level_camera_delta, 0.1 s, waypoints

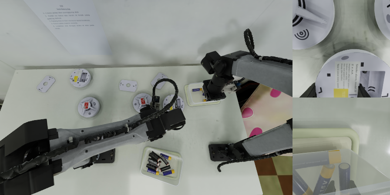R 305 599 207, 11 98 -18, 12 -19 -97, 20. L 26 581 81, 3 98 20, 99 0 -15, 54. Camera 624, 0 94 33, 100 0 0

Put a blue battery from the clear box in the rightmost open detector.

R499501500499500500501 L500499500500500500489
